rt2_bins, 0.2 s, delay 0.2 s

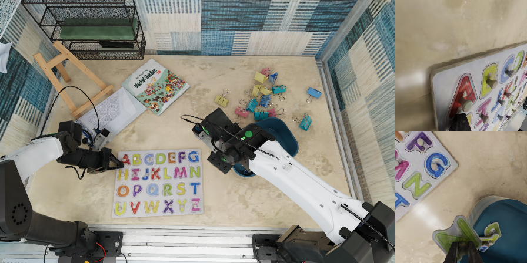R 257 -104 127, 23 10 -97, 78 -61 12, 9. L 248 243 18, 3 -65 -76, 6 -76 65, 0. Camera 47 -41 791, 40 2 -92, 2 -100 -1

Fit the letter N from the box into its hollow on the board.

0 123 138 128 127 128 100 249 128 128 128 128 128 127 255
